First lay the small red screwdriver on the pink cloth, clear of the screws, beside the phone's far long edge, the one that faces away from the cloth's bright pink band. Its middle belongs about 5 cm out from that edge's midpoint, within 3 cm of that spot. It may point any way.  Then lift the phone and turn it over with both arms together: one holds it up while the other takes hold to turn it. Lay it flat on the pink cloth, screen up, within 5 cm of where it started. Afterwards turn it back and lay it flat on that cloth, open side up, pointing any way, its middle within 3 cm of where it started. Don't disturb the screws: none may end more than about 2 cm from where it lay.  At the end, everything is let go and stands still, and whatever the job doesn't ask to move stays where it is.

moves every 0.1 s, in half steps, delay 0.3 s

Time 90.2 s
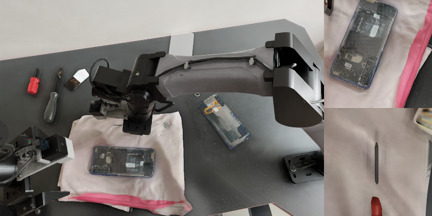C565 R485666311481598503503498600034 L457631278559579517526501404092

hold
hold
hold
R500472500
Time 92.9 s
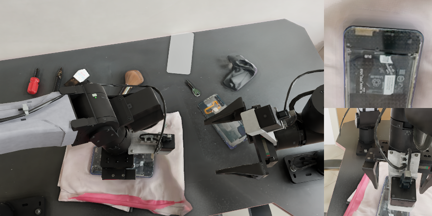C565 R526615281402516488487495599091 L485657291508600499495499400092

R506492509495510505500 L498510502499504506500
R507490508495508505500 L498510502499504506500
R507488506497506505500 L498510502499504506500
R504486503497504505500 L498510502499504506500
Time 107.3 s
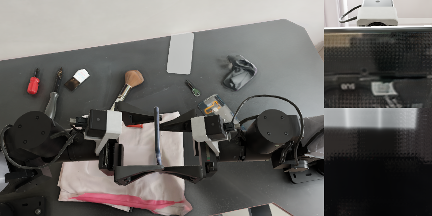C565 R500618281400497498498497600076 L501607286599489506506504400091

R475536511500504453490 L371536598487418516500
R466538515500506443490 L371556620481414521500
R466552517500506433490 L367568630479412524500
R470572518499508418490 L364568635477420524500
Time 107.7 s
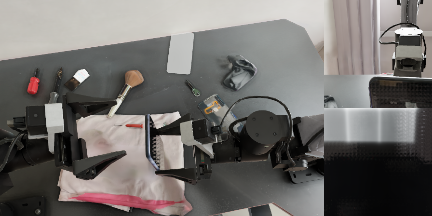C565 R498624281401512498497497600076 L482599294593482531532506406091

R473594523499508408490 L367562630477428520500
R480620527499510396490 L374548623480442516500
R494630527499512389490 L387528611485456511500
R507626526498512391490 L409512595490472508500
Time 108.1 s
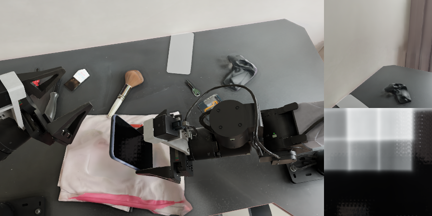C565 R486625282409542498497498600076 L455604318567490574574503433091

R519616524500512394490 L431492578499488504500
R534610525499512398490 L456476554506500499500
R544604523500512402490 L469466543511506498500
R557600522501510406490 L492464519513510499500
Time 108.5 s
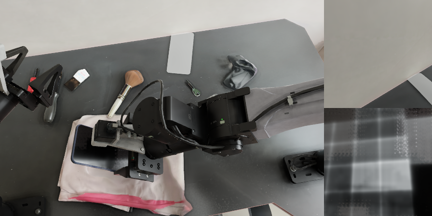C565 R477637283431572499498499600076 L437610335548502588588502452091

R563594521500510410490 L505464503513512499500
R569584521501510418490 L513472495510512500500
R576576520501510425490 L511478494508510500500
R582574519502508439490 L509480496506508501500
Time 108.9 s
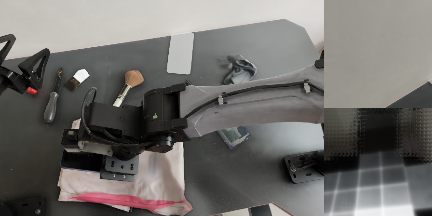C565 R472649284458591500500500600076 L432609341546501589589502454091

R580572517502508451490 L507482495506506501500
R576554518502506460490 L505486497504504501500
R566542518503506468490 L503494496
R564538517503506468490 L500496498
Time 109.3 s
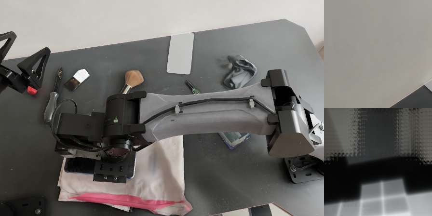C565 R473658284476597501501500600076 L433607341549499587587503451091

R564536517503506468490 L500496498
R562534517502506470490 L498496500
R562534517502506470490 L498496500
R558532514502506470490
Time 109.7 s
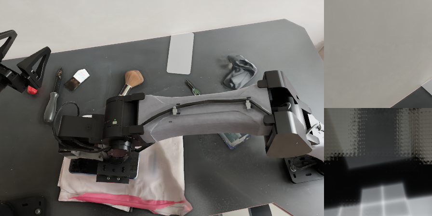C565 R473659285477597501501500600076 L434607340550499587587503450091

R553526509501504474490
R542516503500502480490
R529502498500500488490
R517496497499500494490
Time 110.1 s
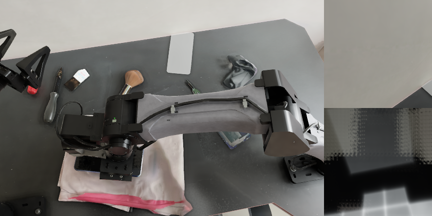C565 R477663287484599502504499600076 L434606340550498587587503450091

R509496498
R505494497
R500494498
R498494498
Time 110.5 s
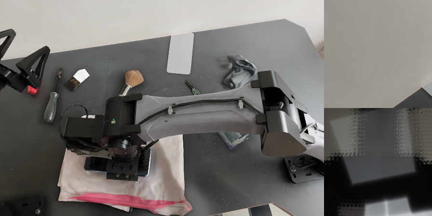C565 R481664287490599502504498600076 L434606340550498587587503450091

R496492497
R496492497
R496492497
R496492499
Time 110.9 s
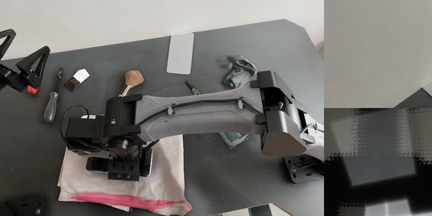C565 R481664287491600502504498600076 L434606340550498587587503450091

R496492499
R496492499
R496494499
R496498497
R496504497
R496514499
R492518498
R490512498
R484504499500498508490
R484500499500498508490
R482496498500500508490
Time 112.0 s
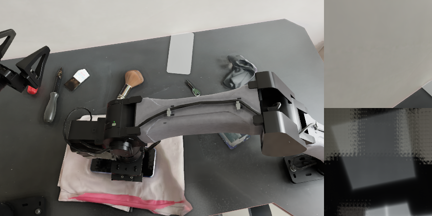C565 R483667287494600502504498600076 L434606340550498587587503450091

R484496499500498508514
R484496499500498508511
R486496499501500506508
R494496499
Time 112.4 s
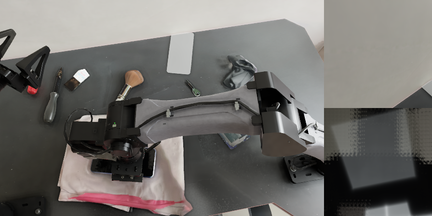C565 R482667287492600502504498600082 L434606340550498587587503450091

hold
hold
R502484500500500500506
R504470501500500500506
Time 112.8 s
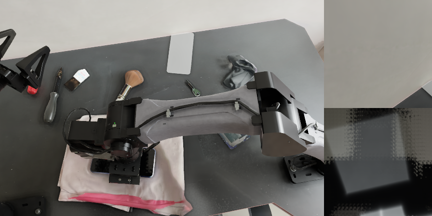C565 R481667287490600502504498600087 L434606340550498587587503450091

R504456501
R504442501
R504440499
R510446500
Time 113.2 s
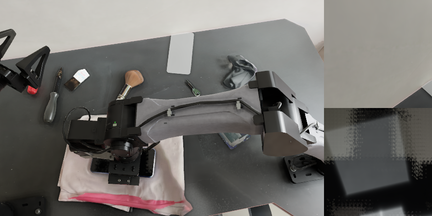C565 R481666287489599502504498600091 L434606340550498587587503450091

R515466499
R516482499500500492500
R515490499500500492500
R510490500
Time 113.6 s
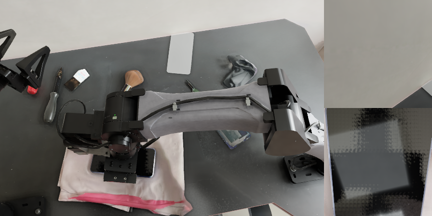C565 R480658287487599502504498600091 L434606340550498587587503450091

R510496500
R510500500
R508502500
R506504499
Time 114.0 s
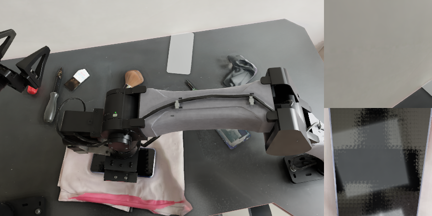C565 R480657287487599502504498600091 L434606340550498587587503450091

R504510501
R504512501
R502512500
R500512500
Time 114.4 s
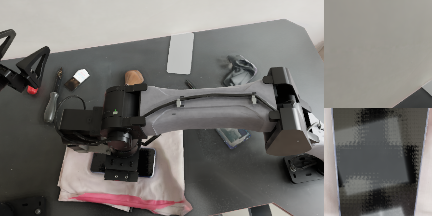C565 R481655287489599502504498600091 L434606340550498587587503450091

R498512500
R498512500
R502516498
R504522499500502498500
R504538499
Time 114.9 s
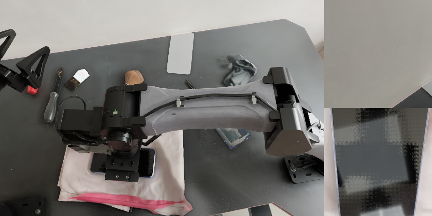C565 R481655287489599502504498600091 L434606340550498587587503450091

R502556498
R496558501
R487554501501504506500
R484544501500504508500
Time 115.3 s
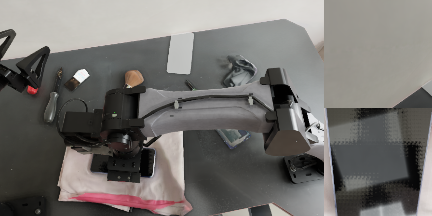C565 R484660287493600502504498600091 L434606340550498587587503450091

R487542501501504506500
R487530501501502506500
R491524502
R494520501
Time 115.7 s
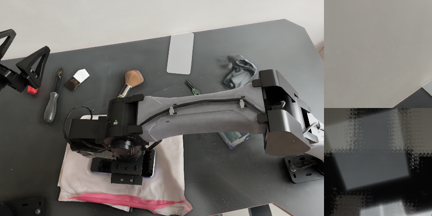C565 R483666287492600502505498600091 L434606340550498587587503450091

R498518502
R498518502
R498518502
R500514500
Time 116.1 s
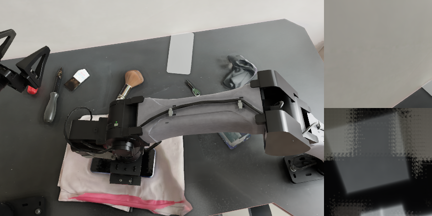C565 R482666287490600502505498600091 L434606340550498587587503450091

R500508500
R500506502
R500506502
R500506502
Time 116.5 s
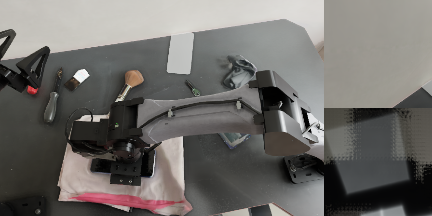C565 R482668287490599502505498600091 L434606340550498587587503450091

R500504500
R500504500
R500504500
R500504502
R500504502
R500504502
R500504500
R500504500
R500504500500500500471
R500504500500500500471
R500506498498500498483
R502506498498500498487
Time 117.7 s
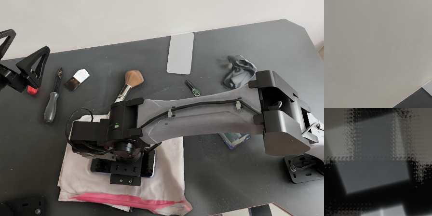C565 R482668287490599503505498600079 L434606340550498587587503450091

R502504498498500498487
R502504498498500498487
R503484496
R503464496
R505426497499500504490
R507390495498498510490
R513362495496496528490
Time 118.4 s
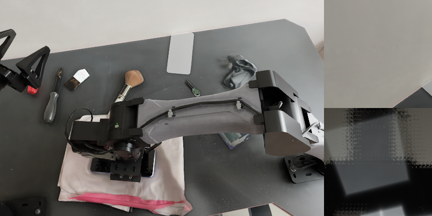C565 R482668287490599503505498600076 L434606340550498587587503450091

R518332493495492544490
R516318493493488564490
R494318491492484580490
R478338489491482592490 L516500481500502500500
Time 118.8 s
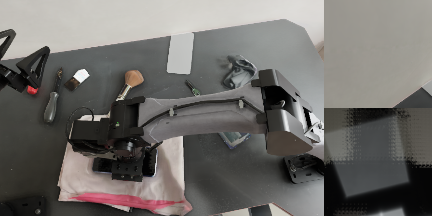C565 R489661287489599502505498600076 L434606340550498587587503450091

R473356492490480596490 L530502463500504500500
R471364494491480600490 L550506435500508498500
R465356493492478609490 L562520417498510500500
R461346490492476615490 L566542408492510500500
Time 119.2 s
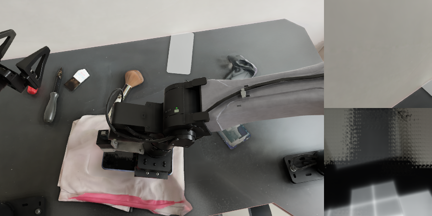C565 R495649285465593497500503600076 L436605338551497586586504449091

R460336488493476621490 L566550410487510501500
R460332488495476622490 L562554417487510503500
R464330486497476622490 L559558424487510505500
R468326487497476620490 L561556425488512508500
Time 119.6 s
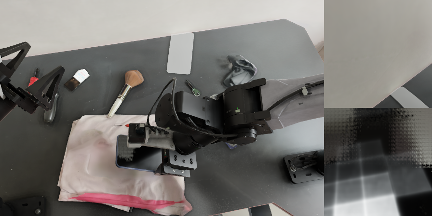C565 R500646284437576489493508599076 L450601321563490577578505438091

R474322486500478618490 L565554424490516508500
R478320487501480613490 L577546416495526505500
R484318487502482609490 L588542410497536504500
R486322489502484598490 L596534414500542500500
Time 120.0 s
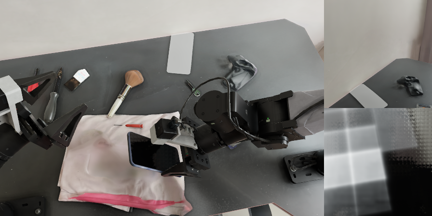C565 R502643283414547480483510598076 L467604302577491563564503423091

R492338490502486588490 L599522418503548496500
R495358493503488574490 L587504436504544491500
R501376494503490562490 L577488445505542485500
R499384496505492552490 L558470457506532481500
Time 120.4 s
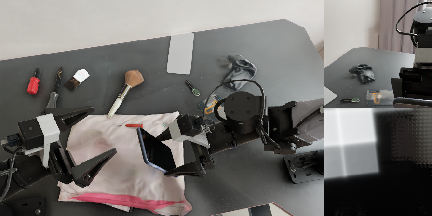C565 R502635282406522476477506597076 L482610290589498546546504411091

R499392496505494546490 L548456467506524479500
R496402497506496540490 L530444476507516477500
R498412498505496536490 L518454481506512481500
R498418498506496532490 L508468483503510486500
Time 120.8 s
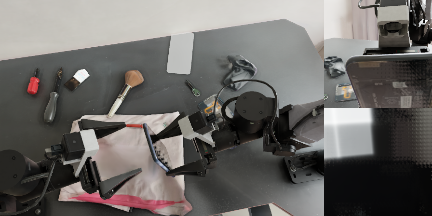C565 R502629281404510473473504596076 L493614285594499534534504406091

R498422498504496529490 L506478483502508490500
R498426500504498527490 L505484485502508492500
R500432502505498526490 L505484485502508492500
R500440502504500521490 L504486489501506494500
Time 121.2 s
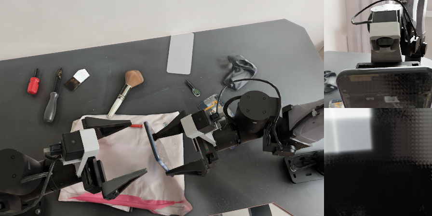C565 R502628281404507472472503596076 L494612285594495532533504406091

R498454502503500517490 L504492493
R496474501502500509490 L503498495
R494490501
R494498501
